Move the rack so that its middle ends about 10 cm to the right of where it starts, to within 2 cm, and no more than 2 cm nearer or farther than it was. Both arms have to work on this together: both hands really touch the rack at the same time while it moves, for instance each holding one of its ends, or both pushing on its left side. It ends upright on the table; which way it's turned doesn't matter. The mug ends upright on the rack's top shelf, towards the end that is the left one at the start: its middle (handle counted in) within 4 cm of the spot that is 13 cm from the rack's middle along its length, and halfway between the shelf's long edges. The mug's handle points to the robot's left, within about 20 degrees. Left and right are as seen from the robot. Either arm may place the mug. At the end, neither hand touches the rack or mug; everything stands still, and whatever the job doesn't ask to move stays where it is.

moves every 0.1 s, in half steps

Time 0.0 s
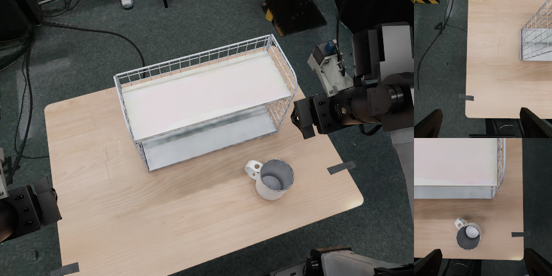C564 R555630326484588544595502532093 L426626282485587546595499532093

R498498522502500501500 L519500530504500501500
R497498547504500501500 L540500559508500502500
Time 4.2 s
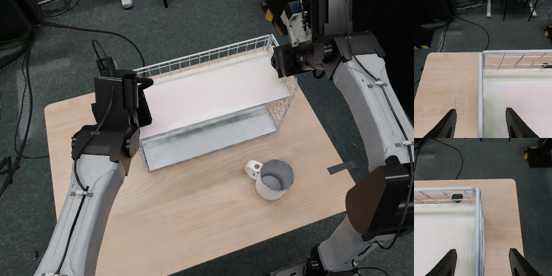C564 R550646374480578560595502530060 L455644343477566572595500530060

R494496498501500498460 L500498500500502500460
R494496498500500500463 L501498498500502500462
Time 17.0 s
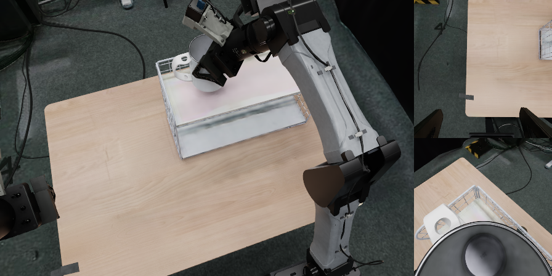C564 R500629359437573528542501591082 L426624282486587546595499532092

R501504502
hold
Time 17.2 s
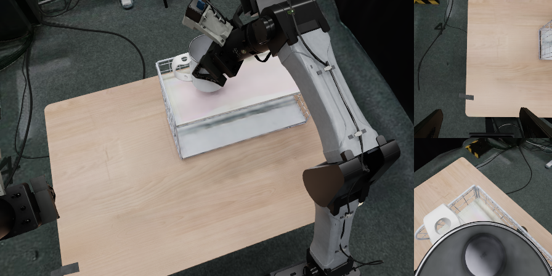C564 R500630359437573528542502591082 L426624282486587546595499532092

hold
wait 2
R502518501
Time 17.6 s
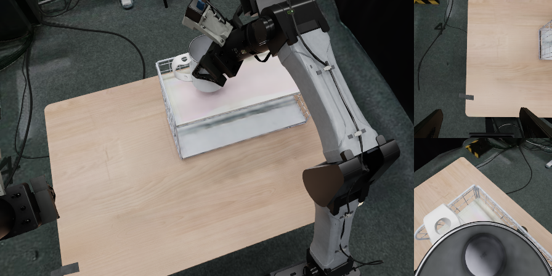C564 R500630360437573528542501591082 L426624282486587546595499532092

R500536500
R504544495
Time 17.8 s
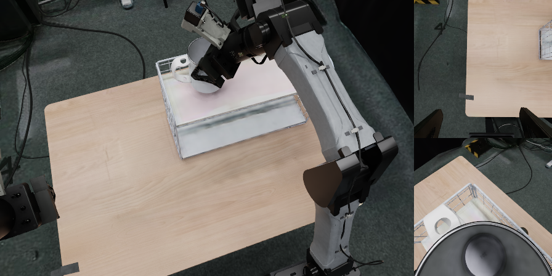C564 R499633361437573528542502591082 L426624282486587546595499532092

R508530486
R509500484506500502490
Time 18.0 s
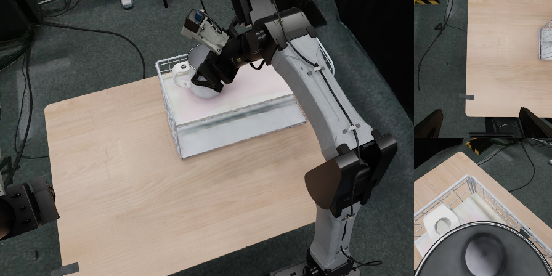C564 R499638361438574526542503591082 L426624282486587546595499532092

R509498484
R508498486502500501514
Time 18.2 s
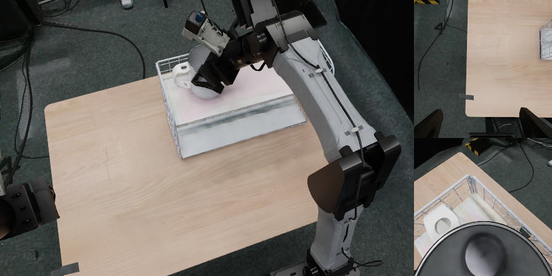C564 R499639361437573527542502591082 L426624282486587546595499532092

R508498488502500501511
R508496488500500500510
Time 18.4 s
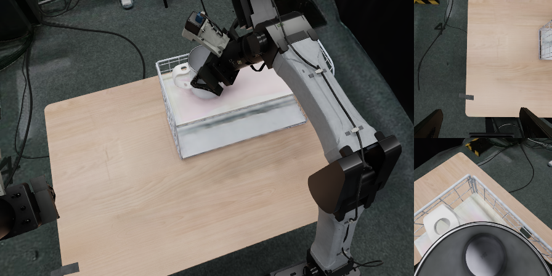C564 R499639361437573527541502591092 L426624282486587546595499532092

R508496488
R508494488
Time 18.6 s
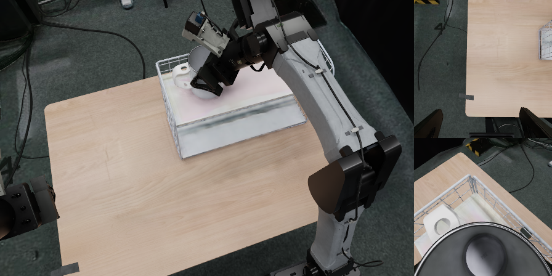C564 R499639361437573527541502591092 L426624282486587546595499532092

R508494488
R510482492
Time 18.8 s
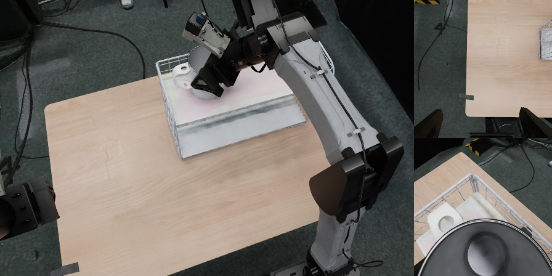C564 R499638360437573527541502591092 L426624282486587546595499532092

R511472497
R511452499
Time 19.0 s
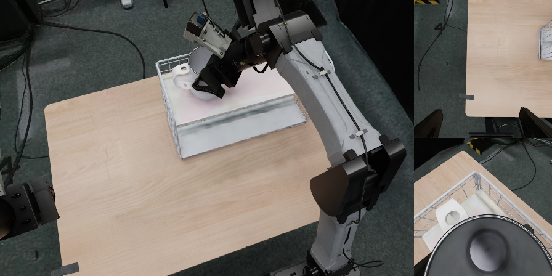C564 R500636358438574525541503591092 L426624282486587546595499532092

R511432505
R516426509507502506500
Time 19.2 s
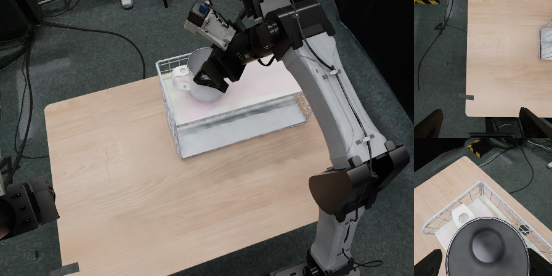C564 R501627356437572527541501591092 L426624282486587546595499532092

R524436511506502510500
R541454501503502511500
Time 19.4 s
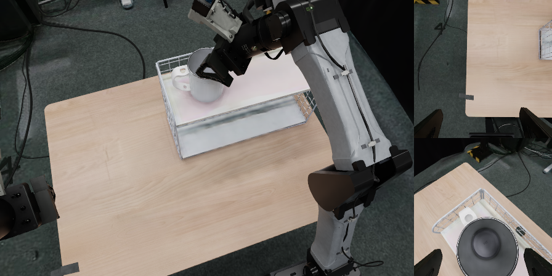C564 R503621356435570529541500591092 L426624282486587546595499532092

R550470491501502511500
R553478481500500508500
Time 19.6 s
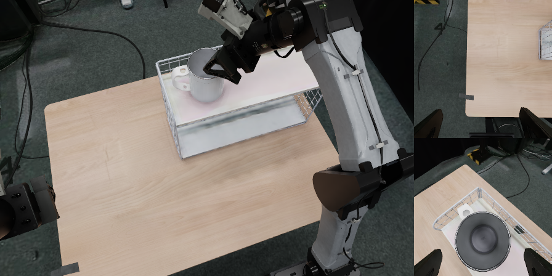C564 R506620356434569529542501591092 L426624282486587546595499532092

R539476480502500507500
R533480478504498507500
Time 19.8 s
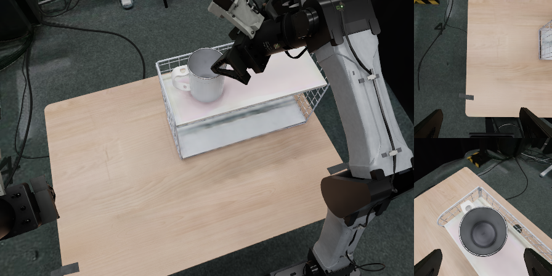C564 R510616353432566531541501591092 L426624282486587546595499532092

R529496479
R530500488501500504500
